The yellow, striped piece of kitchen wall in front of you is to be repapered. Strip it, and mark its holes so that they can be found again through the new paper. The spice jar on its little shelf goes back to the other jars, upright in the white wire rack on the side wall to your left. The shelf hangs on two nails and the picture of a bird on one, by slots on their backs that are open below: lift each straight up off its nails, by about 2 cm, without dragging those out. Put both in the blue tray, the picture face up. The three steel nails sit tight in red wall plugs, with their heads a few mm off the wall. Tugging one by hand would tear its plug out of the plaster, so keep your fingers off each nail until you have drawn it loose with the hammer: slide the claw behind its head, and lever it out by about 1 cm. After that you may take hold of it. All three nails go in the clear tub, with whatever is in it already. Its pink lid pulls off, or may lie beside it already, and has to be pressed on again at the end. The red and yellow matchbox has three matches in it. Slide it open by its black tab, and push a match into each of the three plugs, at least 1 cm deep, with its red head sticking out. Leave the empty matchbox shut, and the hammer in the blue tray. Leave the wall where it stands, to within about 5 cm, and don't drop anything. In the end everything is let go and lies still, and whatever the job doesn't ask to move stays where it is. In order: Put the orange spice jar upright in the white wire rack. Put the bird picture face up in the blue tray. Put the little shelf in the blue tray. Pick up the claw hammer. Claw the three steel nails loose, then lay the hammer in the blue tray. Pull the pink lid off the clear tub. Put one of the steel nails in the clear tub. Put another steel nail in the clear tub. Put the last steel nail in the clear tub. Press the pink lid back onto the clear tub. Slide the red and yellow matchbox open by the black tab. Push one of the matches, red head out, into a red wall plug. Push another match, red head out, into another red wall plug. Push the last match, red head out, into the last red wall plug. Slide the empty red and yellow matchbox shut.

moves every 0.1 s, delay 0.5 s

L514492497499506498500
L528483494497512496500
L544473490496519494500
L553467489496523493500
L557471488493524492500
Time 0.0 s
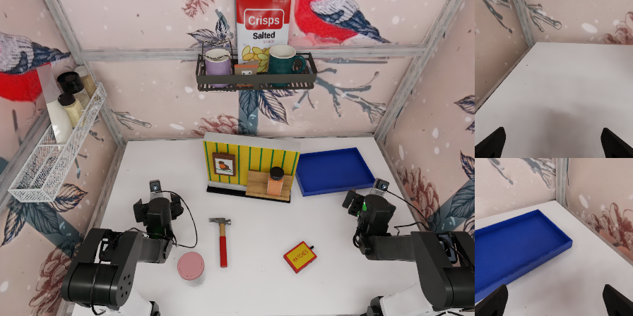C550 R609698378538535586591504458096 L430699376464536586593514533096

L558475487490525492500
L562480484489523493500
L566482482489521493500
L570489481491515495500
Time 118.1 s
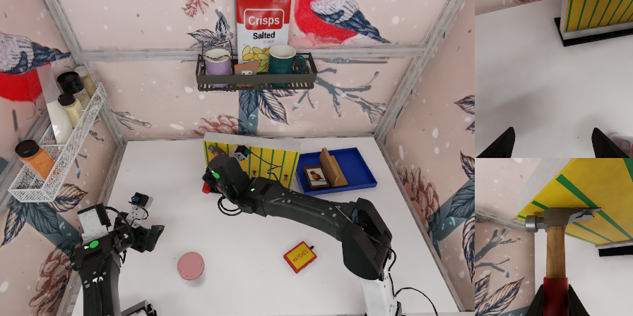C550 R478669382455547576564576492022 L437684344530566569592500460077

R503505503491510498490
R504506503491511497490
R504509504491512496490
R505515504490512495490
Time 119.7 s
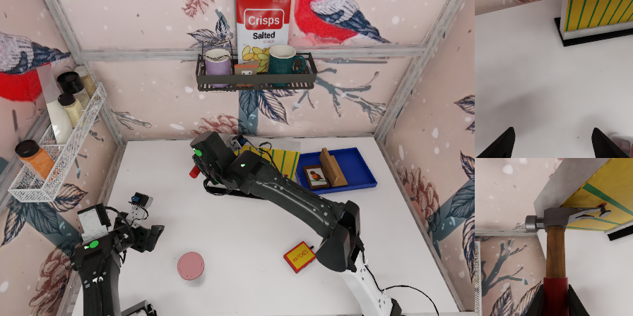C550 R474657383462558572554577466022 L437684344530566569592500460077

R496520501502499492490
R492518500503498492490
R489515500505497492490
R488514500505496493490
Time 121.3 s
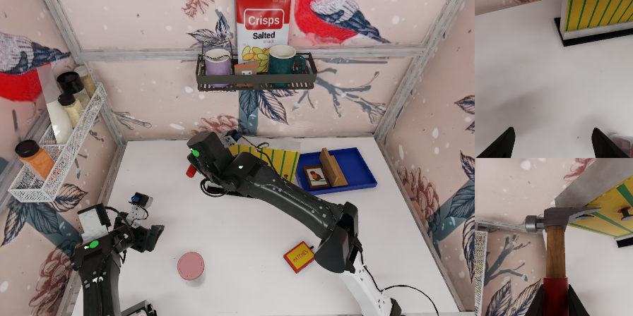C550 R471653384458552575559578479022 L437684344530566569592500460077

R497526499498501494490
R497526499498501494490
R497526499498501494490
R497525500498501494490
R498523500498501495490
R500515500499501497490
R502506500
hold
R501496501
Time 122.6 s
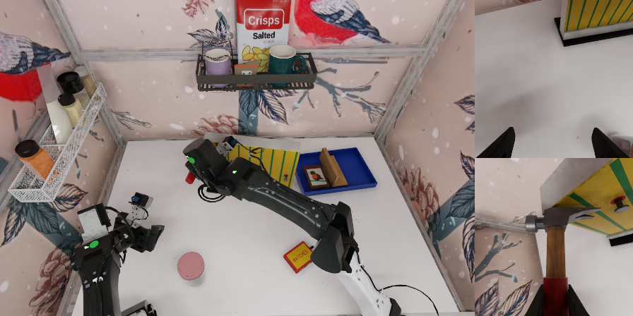C550 R469660383461556574563574477022 L437684344530566569592500460077

R502497500
R502497500
R504502500500498496490
R507507499499496491490
R510511498499494488490
R512514498498492485490
R514515499497494486490
R514515498496495488490
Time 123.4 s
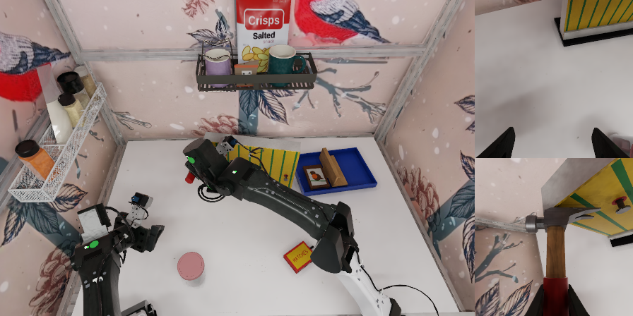C550 R469660383461555574563574478022 L437684344530566569592500460077

R514514498495496490490
R514514499495497491490
R512512498495498493490
R512511498495498493490
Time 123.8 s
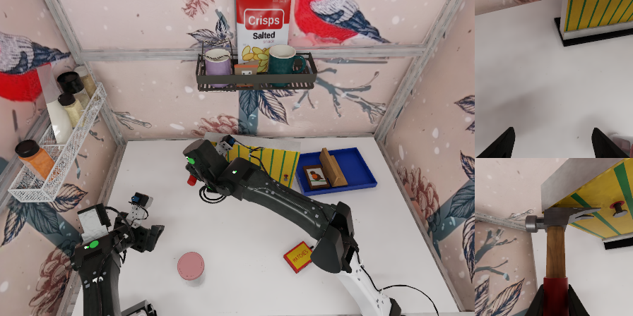C550 R470662383463557573571569482022 L437684344530566569592500460077

R512511497495498493490
R513512497494498493490
R513512498494499493490
R512510498495499495490
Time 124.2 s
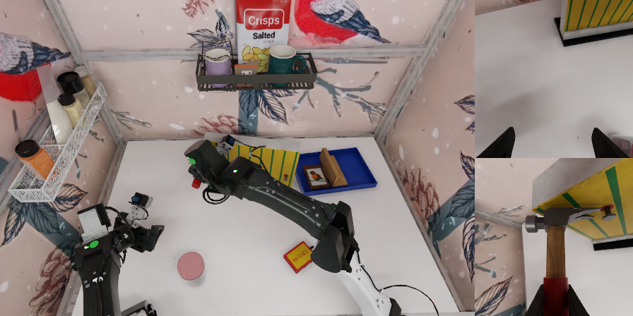C550 R473664382465561571577562484022 L437684344530566569592500460077

R509507499496499497490
R507505499496499498490
R506503499497499498490
R506502499497500499490
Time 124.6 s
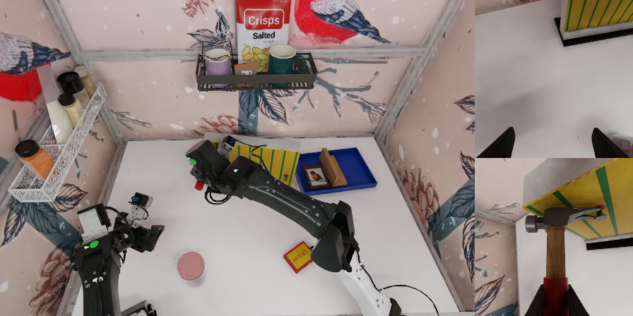C550 R474666382468564569580558483022 L437684344530566569592500460077

R506502499497500499490
R506502499497500499490
R506502499497500499490
R506502499497500499490
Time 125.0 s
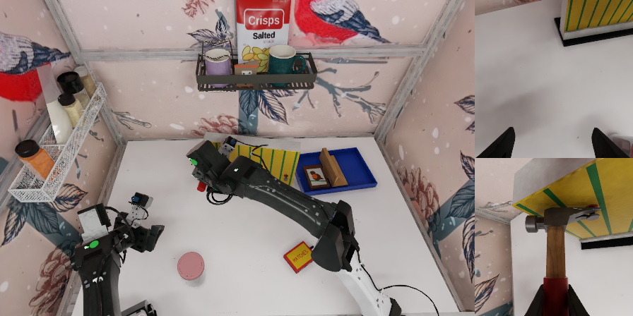C550 R476668382469566568582555483022 L437684344530566569592500460077

R506502499497500499490
R505501500
R504500500
R503500499
R501499498
R500499498
R500499498
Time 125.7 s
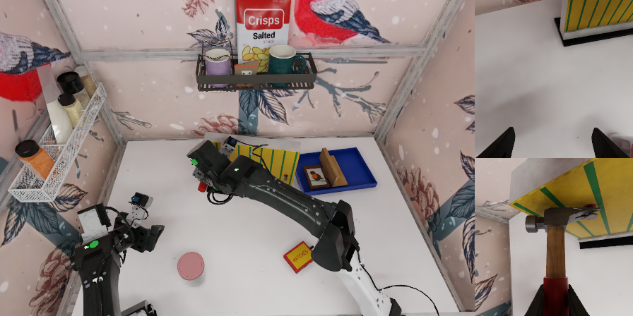C550 R476668382470567568582554483022 L437684344530566569592500460077

R500499498
R500498498
R500499498
R500499498
R500499498
R500498498
R500499498
R500499498
R500499498
R500499498498502503490
R499499498498505506490
R498498498497508509490
R497497498497510511490
R498496499497512513490
R498495499497514514490
R498494500497516516490
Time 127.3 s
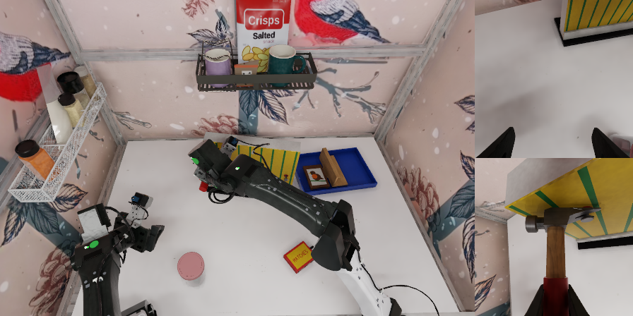C550 R477669382470568567582554482022 L437684344530566569592500460077

R498493500497516517490
R499495499497513513490
R500497499498509509490
R501499499498507506490
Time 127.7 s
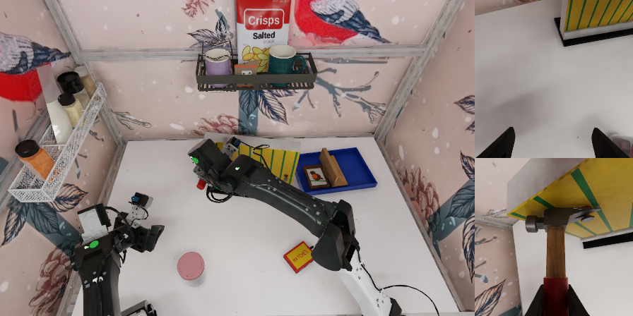C550 R476667383469566569575561475022 L437684344530566569592500460077

R501500499499505504490
R498497499500505504490
R495493499502505505490
R492489499504505507490
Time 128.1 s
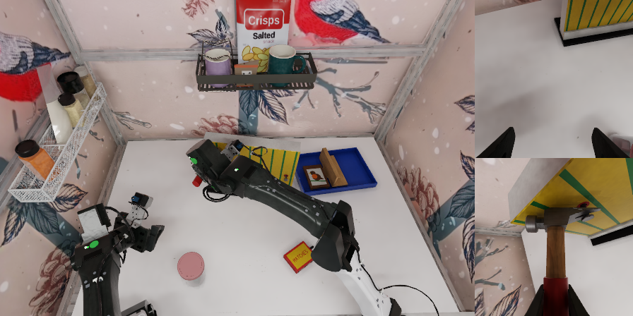C550 R475666383469563571564569467022 L437684344530566569592500460077

R490487499506504506490
R487484500508503507490
R487481501509503508490
R487481502509503508490
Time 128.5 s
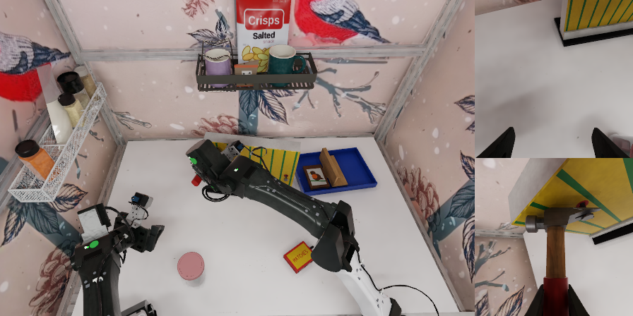C550 R475665383469563571562571465022 L437684344530566569592500460077

R489481501509503507490
R492484502507503505490
R495487502506503504490
R497489502505503503490
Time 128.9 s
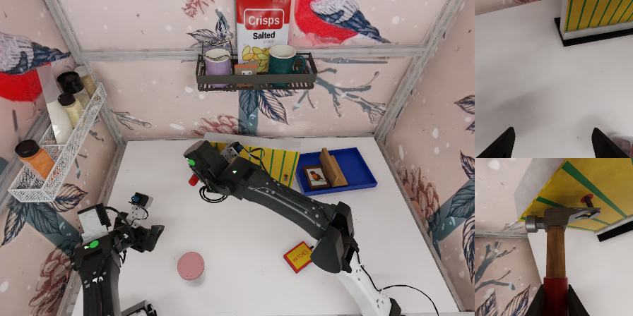C550 R473664382467560573558574466022 L437684344530566569592500460077

R498489503505503503490
R498490502505503503490
R498490502505503503490
R498491502504503503490
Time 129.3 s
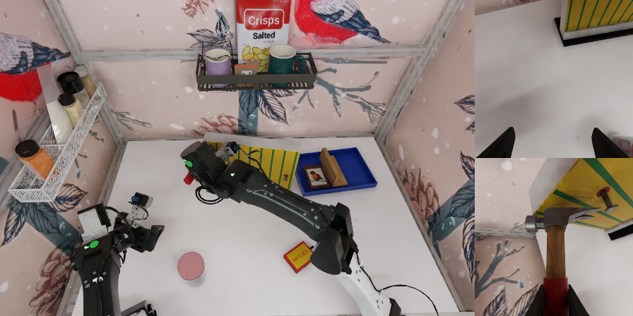C550 R470661382465556575555577469022 L437684344530566569592500460077

R498491501504503502490
R498492501504503502490
R498492501504503502490
R498492501504502502490
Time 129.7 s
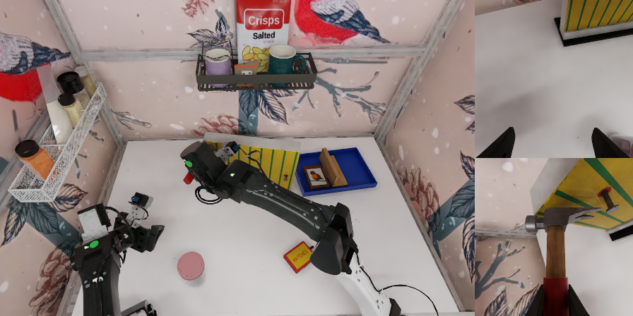C550 R470661382465555576555578469022 L437684344530566569592500460077

R498492501504502503490
R498492501504502502490
R498492500504502502490
R498491500504502502490
R498491500504502502490
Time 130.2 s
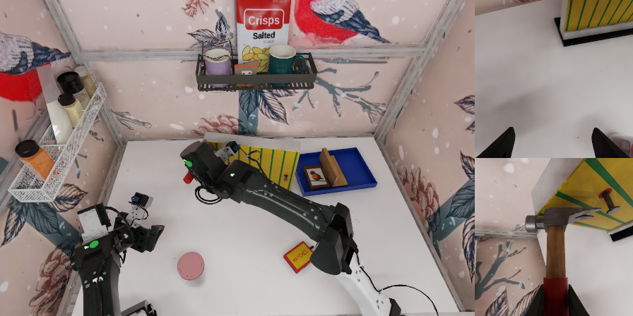C550 R470660382465555576554578469022 L437684344530566569592500460077

R498490500504502502490
R498490500504502502490
R498490500504502502490
R498490500504502502490
R498490500504502502490
R498491500503502503490
R499492501502502502490
R500494502
R501495502
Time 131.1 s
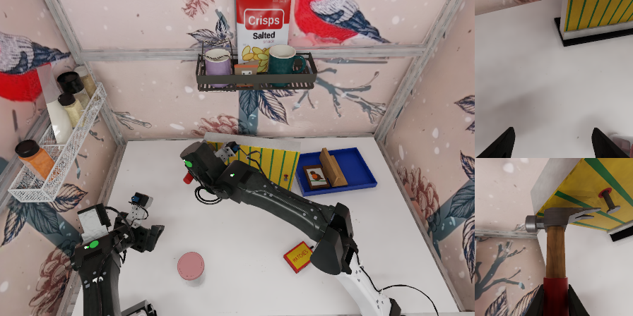C550 R470661382465555576554578469022 L437684344530566569592500460077

R501497501
hold
hold
R498495495501499502490
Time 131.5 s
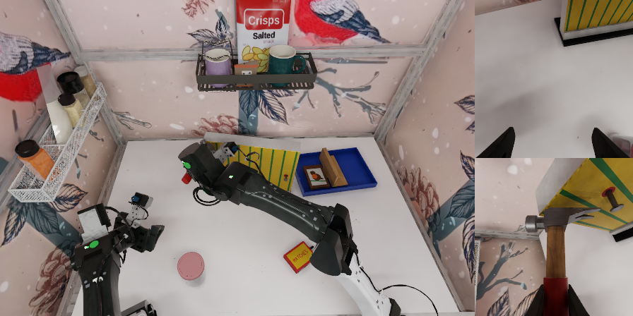C550 R469659382465553578553579470022 L437684344530566569592500460077

R495490490501498502490
R492485484501497503490
R492478481502496504490
R505477471502498504490
R518476462502499504490
R540479457502499500490
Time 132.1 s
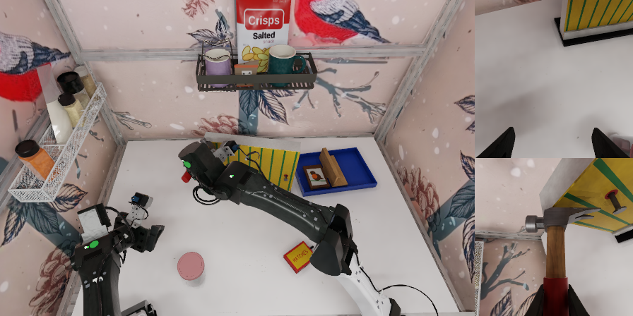C550 R469659382465552578553580471022 L437684344530566569592500460077

R552476459503498499490
R563484473504495494490
R568496486505493488490
R569508493505490482490
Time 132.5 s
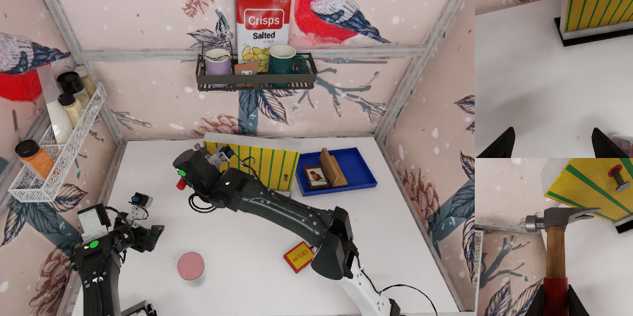C550 R466660375463553576555579473022 L437684344530566569592500460077

R569517495503488479490
R568520493502485477490
R567520490501484477490
R565519488501483477490
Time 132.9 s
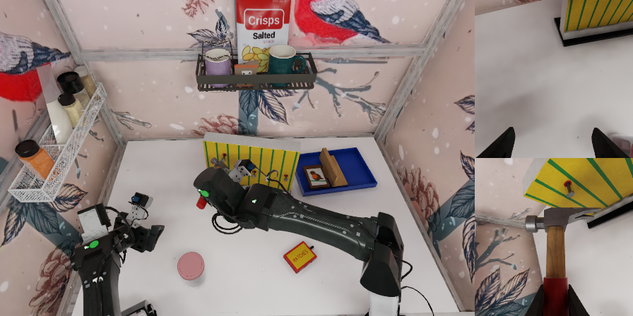C550 R483658361463556574562575475022 L437684344530566569592500460077

R565521488501483476490
R566525487500482475490
R567528486499482474490
R568529485498482473490
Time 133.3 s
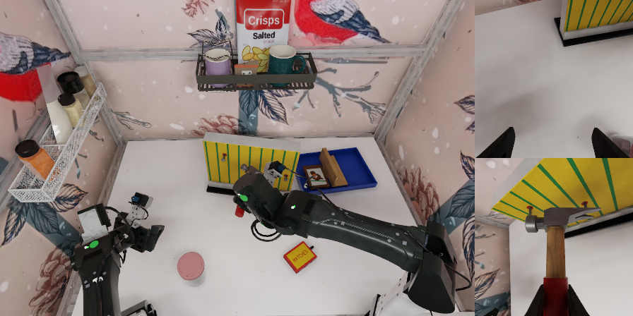C550 R507665359471561573579559482022 L437684344530566569592500460077

R567530484498482473490
R567530487497482474490
R566531490497482475490
R561528507496484481490
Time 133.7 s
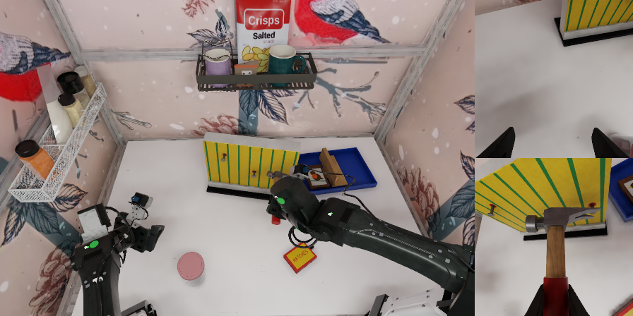C550 R530671357477566572591540493022 L437684344530566569592500460078

R553526522495485486490
R544521538494486493490
R535518547495486498490
R530513553497486501490
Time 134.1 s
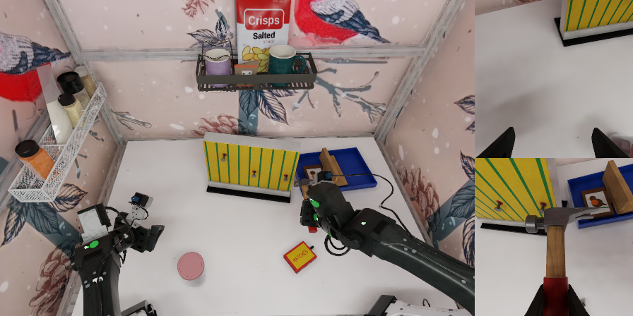C550 R554678356487570570599515503022 L437684344530566569592500460078

R527503558501487504490
R528498561503488505490
R530499562502489505490
R532503560501490505490
